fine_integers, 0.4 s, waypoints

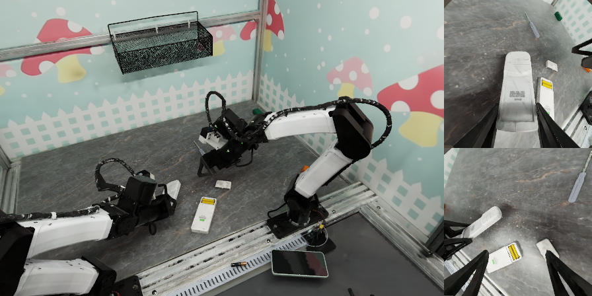R 228 -100 116, 39 46 -80, 40 -86 -30, 89. L 181 75 69, 54 -55 -64, -37 -84 41, 52. Camera -416 156 759, 71 -33 -63, -43 -90 -1
22800,-9996,11562,-26035,-4520,-6824,8898,18145,7516,6929,24275,-2918,8932,5195

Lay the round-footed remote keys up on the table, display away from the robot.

24104,-8341,13938,-21285,-11443,-11376,8945,20361,4770,11468,21679,827,3756,1196
